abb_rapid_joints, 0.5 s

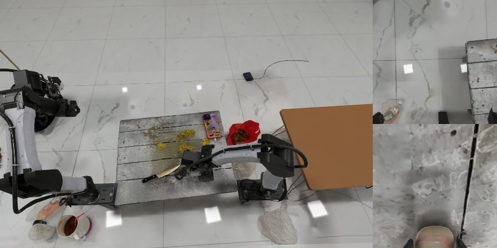R joints 75 101 60 -51 1 -20, 78 -123 24, 0 -2 -100, 100 9 0, 35. L joints 13 78 98 -84 6 12, 278 446 303, 46 0 -89, 0 -100 0, 92. Camera -182 -33 956, 51 -1 -86, -3 -100 0
T_ROB_R: MoveAbsJ [74.6,100.6,60.0,-51.2,1.0,-20.2], vmax, fine, tool0;
T_ROB_R: g_MoveTo 35.4;
T_ROB_L: MoveAbsJ [12.9,78.1,98.1,-83.8,6.3,11.9], vmax, fine, tool0;
T_ROB_L: g_MoveTo 91.8;

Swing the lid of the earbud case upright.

T_ROB_R: MoveAbsJ [74.6,100.7,60.3,-51.2,1.0,-20.2], vmax, fine, tool0;
T_ROB_R: g_MoveTo 34.1;
